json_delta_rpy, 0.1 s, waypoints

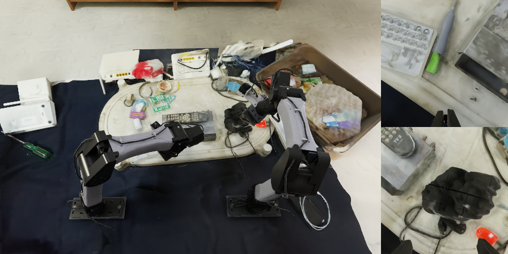R 337 -296 172, 33 33 -89, 71 -71 0, 67. L 225 35 75, 30 26 -92, 65 -76 0, 6. Camera -115 -49 916, 46 -1 -89, -1 -100 1

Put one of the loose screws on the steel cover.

{"right": {"position": {"x": -0.5, "y": 0.2, "z": -0.1}, "rotation": {"roll": 0.1, "pitch": 0.1, "yaw": 0.4}, "grip": 0.74}, "left": {"position": {"x": 2.4, "y": -0.3, "z": -0.5}, "rotation": {"roll": -0.1, "pitch": -0.8, "yaw": -0.1}, "grip": 0.00}}
